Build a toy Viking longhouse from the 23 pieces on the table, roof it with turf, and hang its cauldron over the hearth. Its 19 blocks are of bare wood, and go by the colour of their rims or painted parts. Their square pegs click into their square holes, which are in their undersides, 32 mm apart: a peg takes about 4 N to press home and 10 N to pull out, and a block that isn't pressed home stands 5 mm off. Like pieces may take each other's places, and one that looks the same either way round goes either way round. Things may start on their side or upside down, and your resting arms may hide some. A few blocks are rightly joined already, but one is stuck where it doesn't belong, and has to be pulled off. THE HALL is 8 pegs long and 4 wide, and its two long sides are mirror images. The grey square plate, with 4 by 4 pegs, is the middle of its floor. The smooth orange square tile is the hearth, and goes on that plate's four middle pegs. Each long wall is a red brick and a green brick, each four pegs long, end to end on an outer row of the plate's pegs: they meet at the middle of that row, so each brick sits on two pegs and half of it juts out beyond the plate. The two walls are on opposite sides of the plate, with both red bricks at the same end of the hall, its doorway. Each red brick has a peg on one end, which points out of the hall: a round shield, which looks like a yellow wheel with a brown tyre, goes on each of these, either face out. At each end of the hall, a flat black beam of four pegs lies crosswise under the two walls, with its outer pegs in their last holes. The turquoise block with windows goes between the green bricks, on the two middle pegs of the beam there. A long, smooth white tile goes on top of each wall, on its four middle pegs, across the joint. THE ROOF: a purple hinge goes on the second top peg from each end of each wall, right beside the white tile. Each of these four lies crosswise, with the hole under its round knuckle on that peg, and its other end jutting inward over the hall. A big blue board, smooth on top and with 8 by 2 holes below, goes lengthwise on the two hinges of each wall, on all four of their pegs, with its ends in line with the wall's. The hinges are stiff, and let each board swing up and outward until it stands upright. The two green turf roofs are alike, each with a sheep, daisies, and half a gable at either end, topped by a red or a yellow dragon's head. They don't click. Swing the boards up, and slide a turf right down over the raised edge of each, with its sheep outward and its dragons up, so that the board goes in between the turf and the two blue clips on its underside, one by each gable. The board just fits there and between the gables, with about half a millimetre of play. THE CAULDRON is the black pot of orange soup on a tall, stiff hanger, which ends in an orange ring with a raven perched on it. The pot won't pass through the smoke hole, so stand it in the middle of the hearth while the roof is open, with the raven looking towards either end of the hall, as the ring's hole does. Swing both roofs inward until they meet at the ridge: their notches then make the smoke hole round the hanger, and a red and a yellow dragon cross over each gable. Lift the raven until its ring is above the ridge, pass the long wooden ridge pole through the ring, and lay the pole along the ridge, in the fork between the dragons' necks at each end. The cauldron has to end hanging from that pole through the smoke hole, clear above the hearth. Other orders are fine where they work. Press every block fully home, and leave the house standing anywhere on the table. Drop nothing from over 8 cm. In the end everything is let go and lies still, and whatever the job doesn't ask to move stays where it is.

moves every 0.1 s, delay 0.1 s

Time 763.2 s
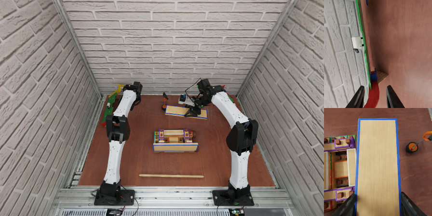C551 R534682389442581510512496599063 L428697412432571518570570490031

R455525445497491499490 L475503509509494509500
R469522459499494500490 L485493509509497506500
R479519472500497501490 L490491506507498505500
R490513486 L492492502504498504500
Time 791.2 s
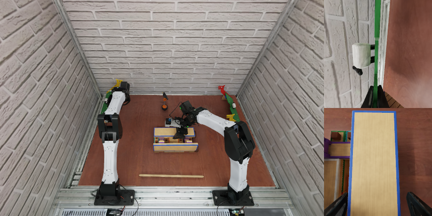C551 R519707370447585502500498600087 L409696415424563517564577501004

R502501505517505481500
R504501510519506479500
R505501512520507479500
R506500514520508479500
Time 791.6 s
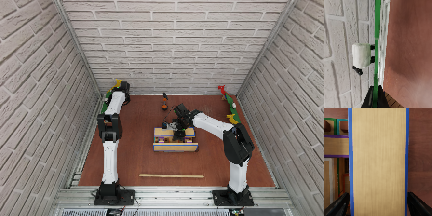C551 R518709369463592513499485599087 L409696415424563517564577501004

R507499515520508479500
R507497516518507482500
R506496517516507485500
R505494518512506490500
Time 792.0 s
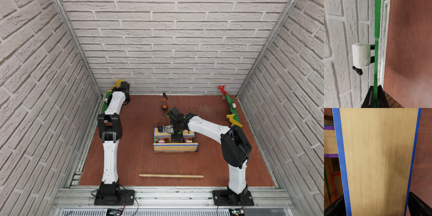C551 R519710370481594528498471596087 L409696415424563517564577501004

R503492518509505493500
R500489518507504496500
R499488516505503497500
R500488515504503498500
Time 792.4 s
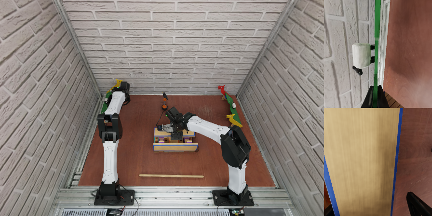C551 R520707373487593535499465594087 L409696415424563517564577501004

R499483518505503499500
R498479521506503500500
R497477524507502500500
R496477527508502501500
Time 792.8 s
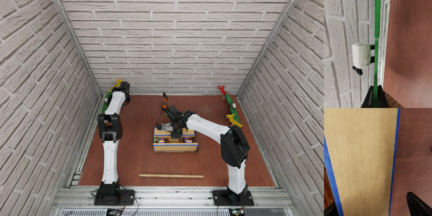C551 R520705373489594533499466594087 L409696415424563517564577501004

R496477530509503501500
R497477533510503502500
R497477535511503502500
R497478537511503502500
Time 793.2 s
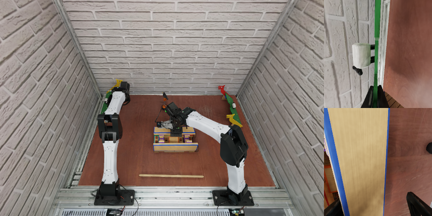C551 R519701375489594533499467594087 L409696415424563517564577501004

R497479539511503502500
R497482539511503502500
R498485537511503502500
R498488534510503502500
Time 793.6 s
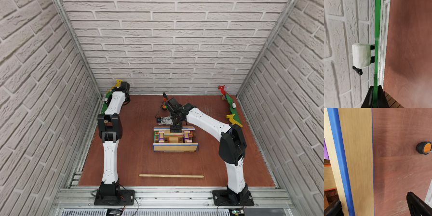C551 R519696380488593536499464593087 L409696415424563517564577501004

R498489532509503501500
R499490530508503501500
R499491527508503501500
R499492522508503501500
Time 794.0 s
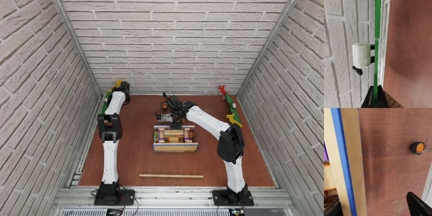C551 R519695384487592538500462593087 L409696415424563517564577501004

R499492521508503501500
R499492521508503501500
R499492522508503501500
R499494519507502500500
R500496516506502500500
R500499512505502500500
R500501509504502499500
R500502507503501499500
R500504504502501499500
R500505503
R501506501501501498500
R502506499500501498500
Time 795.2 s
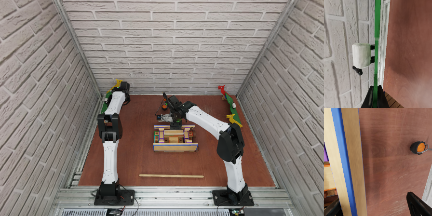C551 R519696384488592537500463593087 L409696415424563517564577501004

R501504500
R502504501
R502502501
R501502502
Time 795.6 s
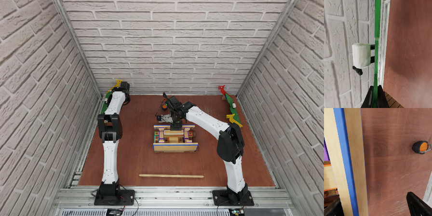C551 R519697384488592537500463593087 L409696415424563517564577501004

R501502502
R501501502
R501501502
R501502502
R501501502
R501501502
R501501502
R501501502
R501502502
R501501502
R501501502
R501501502
R501501502
R501501502
R501502501
R500502501
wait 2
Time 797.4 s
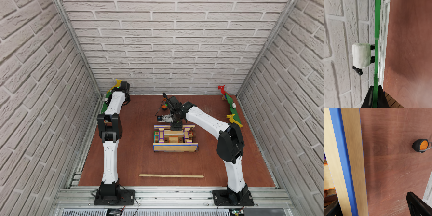C551 R520697384490592537500463593087 L409696415424563517564577501004

hold
hold
hold
hold
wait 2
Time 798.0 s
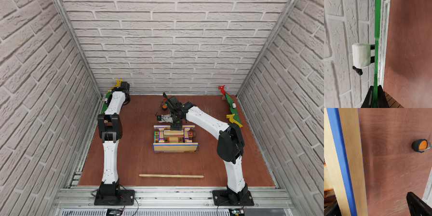C551 R520697384490592538501462593087 L409696415424563517564577501004

R500498497 L509496499499503498497
R500496494 L517491499498506497497
R502488486 L538481494496514494497
R505479478 L558469491494521491497
R519466472499503501500 L577457484493528488497
R532453470500506503500 L584451481493532486497
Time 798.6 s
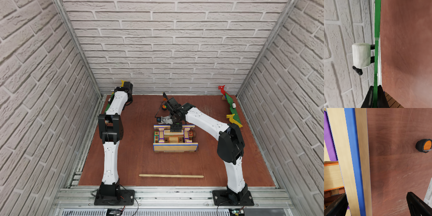C551 R520697380491593536500464593087 L418692413429567522566574490004

R553450470499512505500 L582457470490533486497
R568454470498516506500 L578464463487534487497
R580464467496520507500 L574471455486535488497
R582471463495521508500 L573474450485536488497
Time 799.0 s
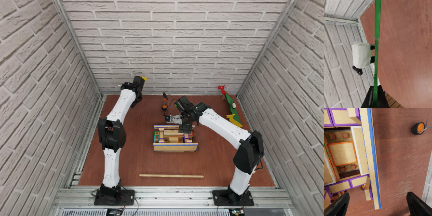C551 R535684372491592538512463592087 L444676406447575540567565465004

R577479456494522510500 L570475443485537488497
R573484453494524512500 L568473440487538488497
R574492456494530515500 L568479440487539489497
R574499459494536517500 L570484443487541489497
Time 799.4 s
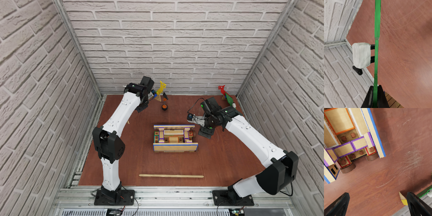C551 R562677360494592538539467586087 L465665390470583546554555436004

R572506459495543520500 L579494455487542489497
R568509458496547523500 L586504464487543490497
R557511455499548525500 L587510471488542490497
R547511456501547525500 L586513476490540489497
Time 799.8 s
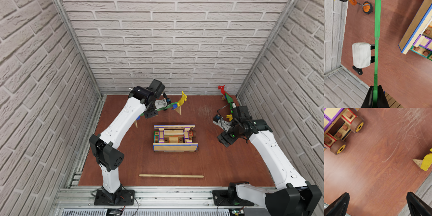C551 R589680348497593538579479557087 L487660376496589546528545415004

R527509464502536521500 L568522482491531491497
R514506474502526518500 L553527488492524493497
R501502487502514513500 L535526494494515494497
R495500494502506509500 L524526497495510495497
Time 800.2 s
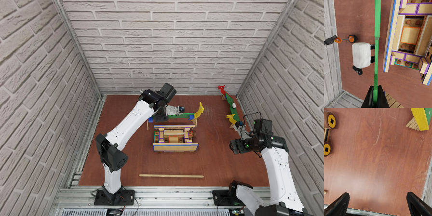C551 R602683337498591541598493520087 L503664370512591540506539408004

R493498497501501506500 L518521499496507496497
R494497498501500504500 L517514499497506495497
R495497498501500503500 L516506499498505494497
R495497498501500503500 L515504498498504494497
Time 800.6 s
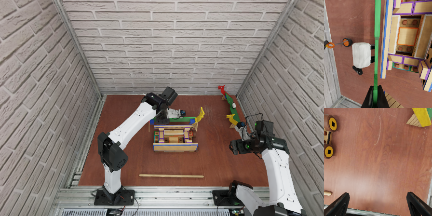C551 R601684336496591541599497516087 L505670370512592537502537407004

R496497498501500503500 L514503496498504495497
R496497497501500503500 L513502496497504495497
R496497498501499503500 L513502495497504495497
R495497498501499503500 L512502495497504495497
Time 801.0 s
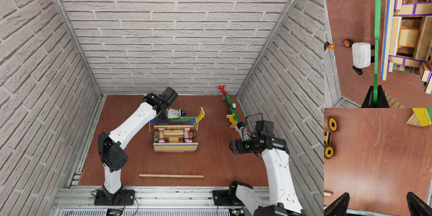C551 R601684336496591541599498516087 L505670371513592538502538407004

R495497498501499503500 L512502496497504495497
R496497497 L512502495497504495497
R496497498501499503500 L512502495497504495497
R496497498 L512502495497504495497
R496497497 L512502495497504495497
R496497497 L512502495497504495497
R496497497 L511501496497504496497
R496497497 L509501497498503497497
R496497497 L506501498499502498497
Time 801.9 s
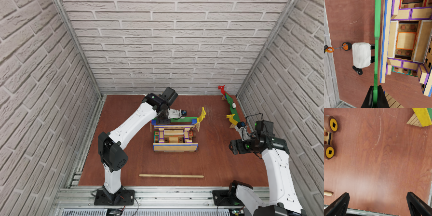C551 R601684336495591541599498516087 L507670370516592536502536407004

R496497497 L504501499
R497497498 L503501500
R498498499 L502501499
R499498500 L502501499
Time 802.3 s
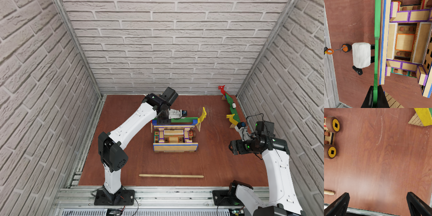C551 R600683336494591542599500516087 L508670370518592536501536407004

L502501499
L502501499
L502500499
L502500499
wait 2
L502501500
L502501500
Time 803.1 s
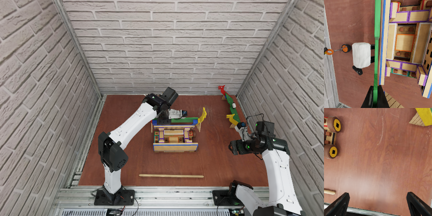C551 R600683336493591542599500516087 L508670370518592535501536407004

L501503501
L501505502
L501506502
L501507502
L501507503
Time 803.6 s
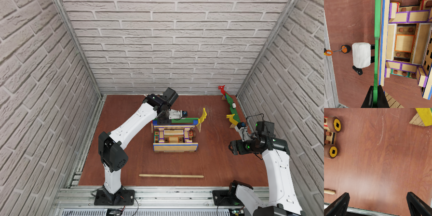C551 R600683336493591542599500516087 L508672370518592535501536407004

L501506503
L501505503
L501504503
L500503502
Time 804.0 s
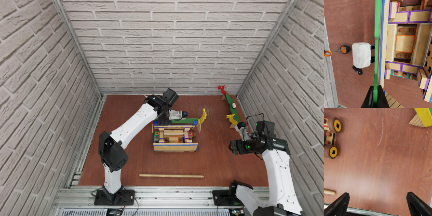C551 R600683336493591542599500516087 L509673370518592535501536407004

L500503502
L500503501
L499503501
L499503501
L499503501
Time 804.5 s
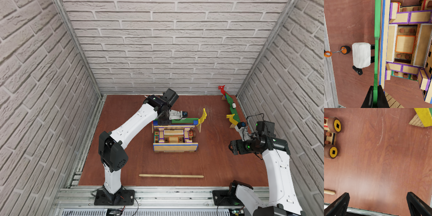C551 R600683336493591542599500516087 L509673370519592535501536407004

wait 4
L499502501
L499502501
L499504502
L499505502
L500507503
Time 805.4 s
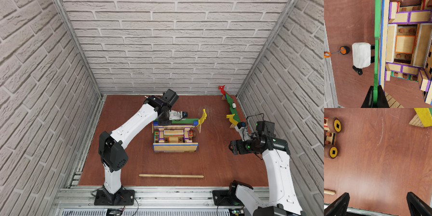C551 R600683336493591542599500516087 L509674370519592535500536407004

L500507504
L500507505
L500508505
L499508505
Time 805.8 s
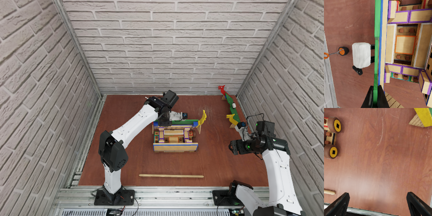C551 R600683336493591542599500516087 L509676371519592535500535406004

L499508504
L500506503
L500505501
L500502500
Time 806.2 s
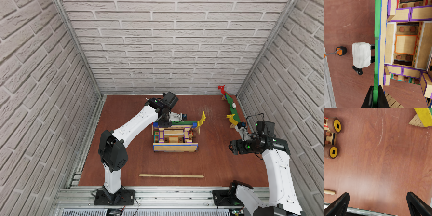C551 R600683336493591542599500516087 L509679371518592534500535406004

L500501498
L500499497
L499498497
L498495497
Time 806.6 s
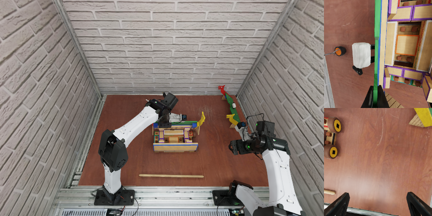C551 R600683336493591542599500516087 L509682372518592535500535406004

L498494497
L498493497
L498493497
L498493497
L498493497
L498493497
L498494497
L498495497
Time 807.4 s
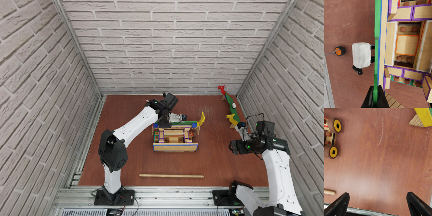C551 R600683336493591542599500516087 L509681372518592535500535406004

L499497498
L499500498
L499501499
hold
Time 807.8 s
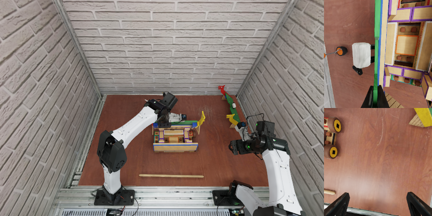C551 R600683336493591542599500516087 L509680371519592535501536407004

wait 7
L500501500
L500502501
L500504501
L500505502
L500508503
L500510504
L500512505
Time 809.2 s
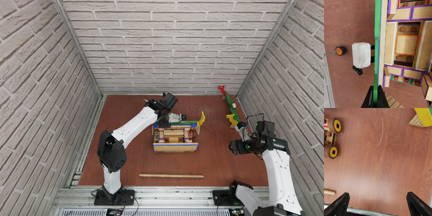C551 R600683336493591542599500516087 L509681371519592535500536407004

L500514506
L501517507
L501520508
L501523509
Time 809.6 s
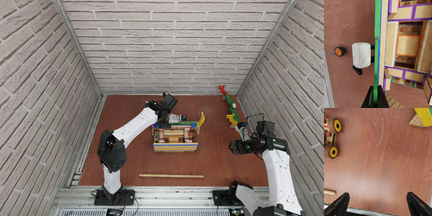C551 R600683336493591542599500516087 L509683372519591536500536407004

L501525510
L500527509498500501497
L499528508498500502497
L496529507497499504497
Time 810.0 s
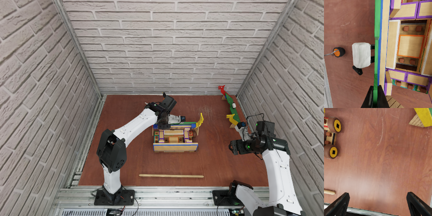C551 R600683336493591542599500516087 L509686373519591536501537407004

L494530505496499506497
L492529504495499507497
L491528503495498507497
L491525502495498506497
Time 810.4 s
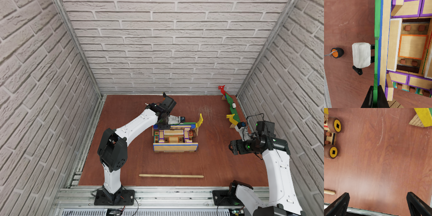C551 R600683336493591542599500516087 L509689374519591536500536407004

L491523501496498506497
L491522501496498506497
L491522501496499506497
L493520501496499505497
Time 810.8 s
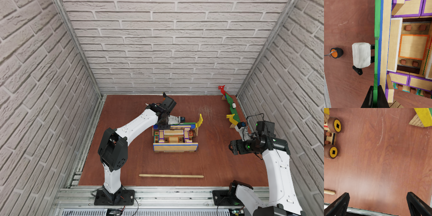C551 R600683336493591542599500516087 L509690374519591536500536407004

L494518501496499505497
L497514501497499503497
L500509502498500501497
L501508502
L502506502499500500497
L502506502499500500526
L502506502499500500526
L502506502499500500519
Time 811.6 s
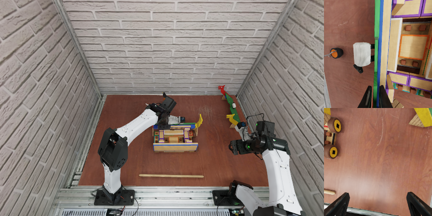C551 R600683336493591542599500516087 L509690374519591536500536407019

L501506502
L500506502
L500506502
L500506502
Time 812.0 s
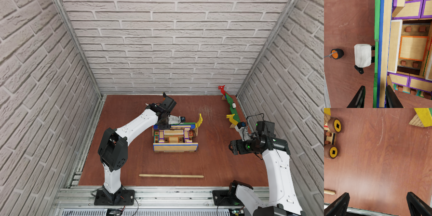C551 R600683336493591542599500516087 L509690375520591536501537407028

L500507501
L499507502
L499507502
L499507501
L499507501
L499507501
L499507501
L499507501
L499507501
L499506501
L499504501
L499502501
hold
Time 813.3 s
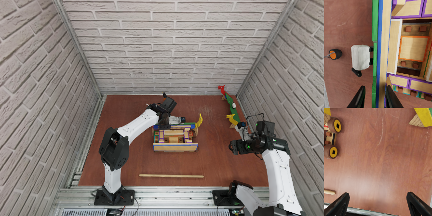C551 R600683336493590542599500516087 L509691375519592535500536407029

hold
R501497502500494496460 L498496499
R503494504499489493460 L498493498
R506486510498475485462 L496482494
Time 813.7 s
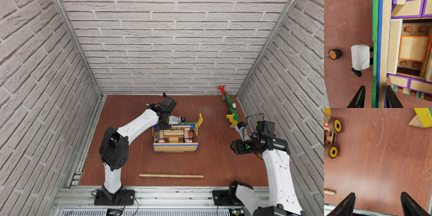C551 R600682336493590542598499518059 L509691375519592535500536407029

R509481514496463478483 L495471490
R511478518495451471491 L499455493502500499500
R511479518493444468500 L502443496504500498500
R511481517491440467500 L511432513509501495500
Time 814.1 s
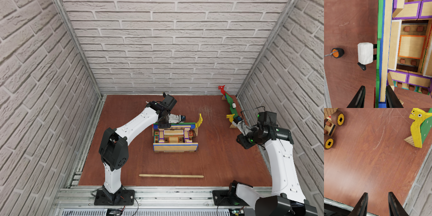C551 R603674343497591540585481549032 L509685375520591535501536407029

R511484516488438466500 L518432525511501494500
R511486517487438467500 L524440537513501493506
R510487517486438467500 L524451543514501494506
R516487524486450472500 L515473547509497490500
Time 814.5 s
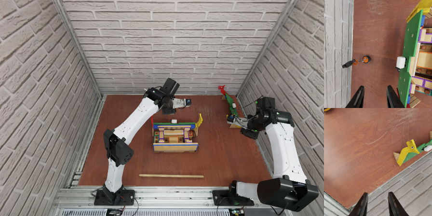C551 R606667352504593535537466587032 L518659386531581550506551414032

R522486531488461475500 L508488552505493485500
R535486543492483482500 L492516558496487477500
R545488550496500488500 L486532566490482469500
R556493554500514492500 L479544565486481462500
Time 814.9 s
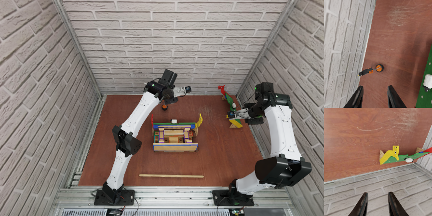C551 R613659366513593534499466594032 L519659403538574556522551417034

R564498553502522494500 L476541564487480457500
R568508549503526496500 L475540555489482456500
R570514546504528498500 L476533548492484457500
R553530535500522501500 L488523536496489465500
